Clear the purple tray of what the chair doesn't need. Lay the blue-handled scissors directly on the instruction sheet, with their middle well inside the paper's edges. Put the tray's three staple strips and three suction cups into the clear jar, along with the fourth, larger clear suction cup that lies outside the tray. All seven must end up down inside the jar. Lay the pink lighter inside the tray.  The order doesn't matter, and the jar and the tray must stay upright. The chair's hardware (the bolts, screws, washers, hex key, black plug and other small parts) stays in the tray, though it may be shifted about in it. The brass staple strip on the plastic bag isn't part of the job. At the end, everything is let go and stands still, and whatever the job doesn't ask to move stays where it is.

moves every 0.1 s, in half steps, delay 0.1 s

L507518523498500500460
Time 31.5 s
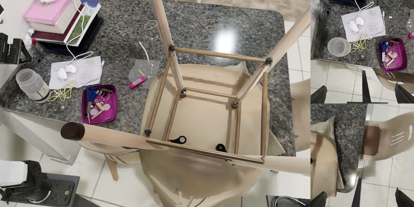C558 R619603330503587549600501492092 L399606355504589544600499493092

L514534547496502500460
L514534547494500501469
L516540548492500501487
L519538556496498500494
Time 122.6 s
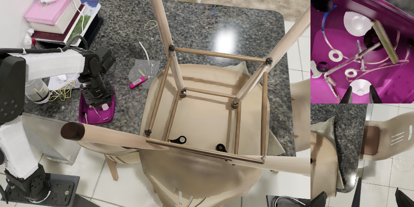C558 R619603330503587549600501492092 L443678359500600499588500548021

L498420504508500497500
L506406519510500497500
L519394538513500494500
L521410544517500492500
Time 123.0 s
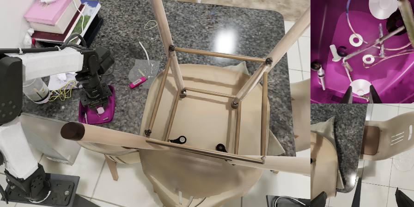C558 R619603330503587549600501492092 L440674354496599490588509547021

L519434540519500492500
L514452533517500492500
L514454531517500492500
L514454531517500492500
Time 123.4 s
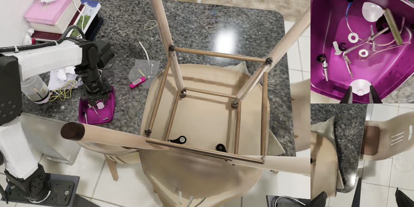C558 R619603330503587549600501492092 L441670356496599491588508547021

L514454531517500492500
L511460525515500494500
L506468515512500497500
L501482508506500499500
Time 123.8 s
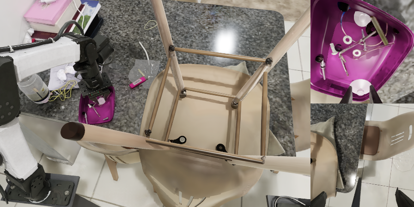C558 R619603330503587549600501492092 L443665360499600497588502548021

L498494502
hold
hold
L474482505502498502500
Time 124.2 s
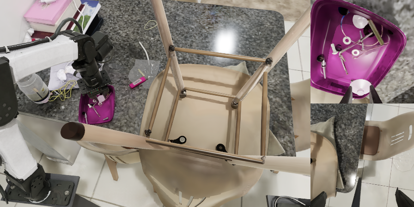C558 R619603330503587549600501492092 L443664360499600498588502548021

L449464510504496502500
L422442519508496503500
L399428530512496503500
L389426533513500505500
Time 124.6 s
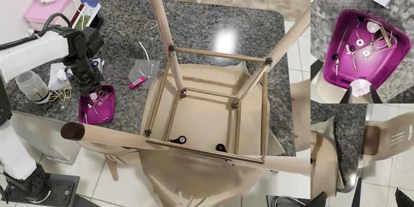C558 R619603330503587549600501492092 L435658360498600499586503551021

L389428531511502507500
L401440528509504507500
L410452525509506507500
L418460520507506505500
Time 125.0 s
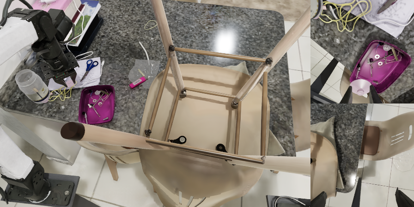C558 R619603330503587549600501492092 L418646365495600505584501555021

L416466518507506505500
L414470520507504505500
L412472519507504505500
L412480519507504505500
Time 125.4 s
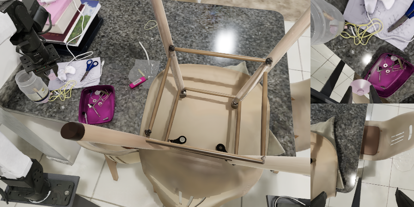C558 R619603330503587549600501492092 L405640368493599508583501556021

L409488517507504505500
L413494516505504505500
L437496516504506503500
L446502519504506503500
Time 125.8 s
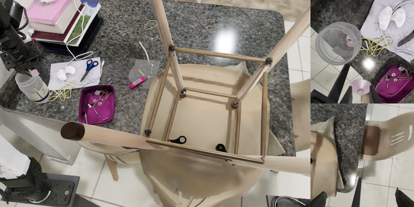C558 R619603330503587549600501492092 L390636370490599512581501558021

L450510518502506504500
L450514516502504504500
L456516515
L463518512
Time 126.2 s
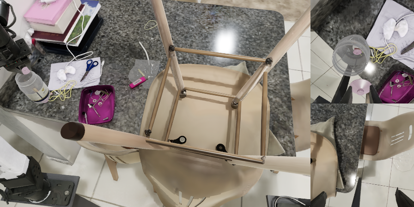C558 R619603330503587549600501492092 L384636372489598515581500558021

L473526511
L479532513
L483538508
L484544504494502499500
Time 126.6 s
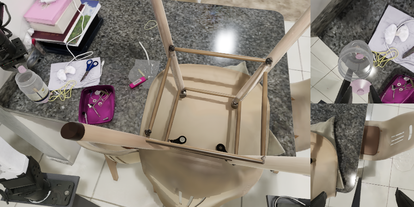C558 R619603330503587549600501492092 L381635373488598518582500557021

L486552498492502497500
L487554493490502497500
L491548491488502497500
L493540493490502497500
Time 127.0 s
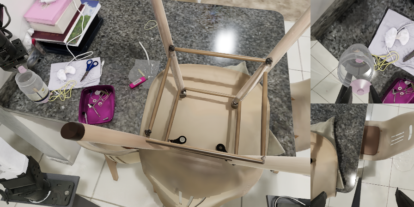C558 R619603330503587549600501492092 L380637374487597519582499557021

L493538493490502497500
L493538493490502497500
L493538493490502497500
L495532493490502497500
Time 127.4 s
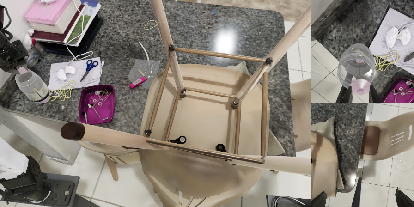C558 R619603330503587549600501492092 L380639374488598517582500557021

L498522496494502497500
L500510500
hold
hold
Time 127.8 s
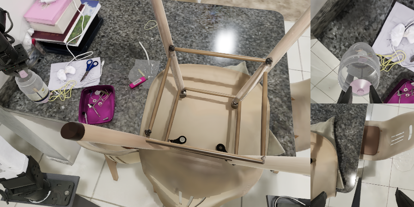C558 R619603330503587549600501492092 L379642373488598515583502556021

hold
L502512500
L502522500
L502518498500498500514
L502508498500498500507
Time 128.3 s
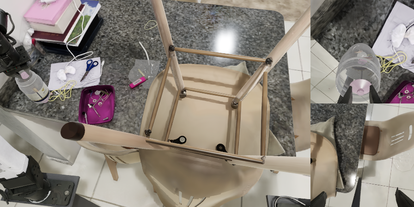C558 R619603330503587549600501492092 L379644373488598515583502556023

hold
hold
L502496498
hold
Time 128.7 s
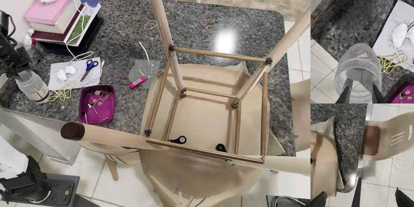C558 R619603330503587549600501492092 L379645373488598514583502556029

L502496500
L502478502
L500460504
L531458506502494498500
L558462517503488496500
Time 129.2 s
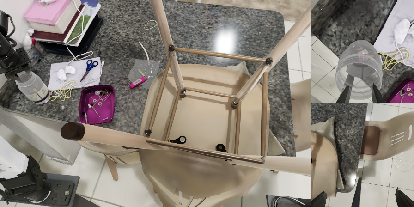C558 R619603330503587549600501492092 L379644372489599512582503557029

L564478514502484496500
L575482517503482494487
L578486515503478494487
L590486513501476492494
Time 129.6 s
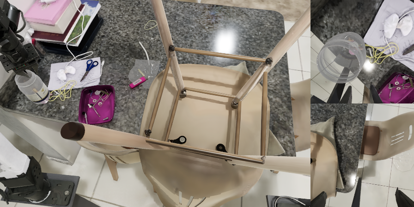C558 R619603330503587549600501492092 L389642372490599510579501561019

L572486514501478494500
L570494514501476494500
L576500513501474494500
L590502511501474492500
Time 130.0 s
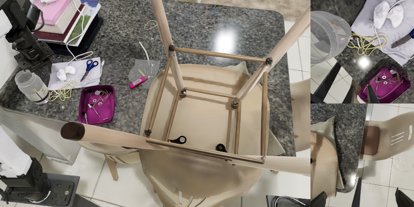C558 R619603330503587549600501492092 L402643373492599507573501569016

L572500510501478494500
L570504510501478492500
L574510511501478492500
L588518512501478492500
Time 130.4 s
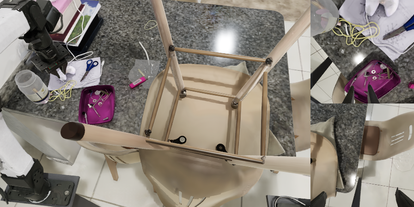C558 R619603330503587549600501492092 L412645373493600505567501574016

L572512514503480494500
L570516512501480492500
L572522514501478492500
L584532512501478492500
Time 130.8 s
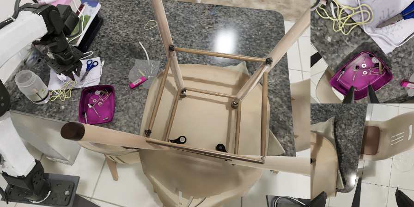C558 R619603330503587549600501492092 L423650373496600503561500580016

L570524510501482492500
L565528506499480492500
L565536506499480492500
L569544504497480492500
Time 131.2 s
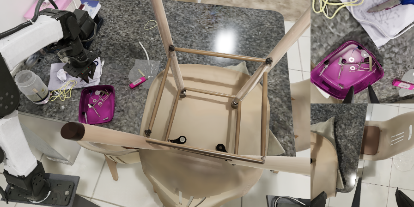C558 R619603330503587549600501492092 L434656375499600504553497585016

L562540497495482495500
L541540493494486497500
L525540493496492498500
L515540492496496500500
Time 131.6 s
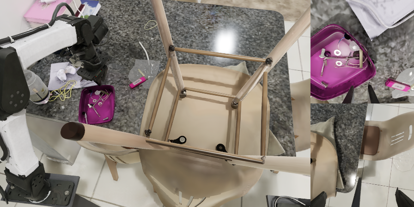C558 R619603330503587549600501492092 L441661376502600504547496588016

L513536488
L513530490
L513528490
L511528491
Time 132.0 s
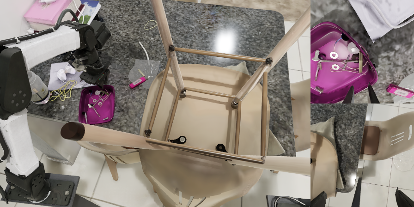C558 R619603330503587549600501492092 L442665375502600504546496589016

L511528491
L511526491
L511520491
L511514491
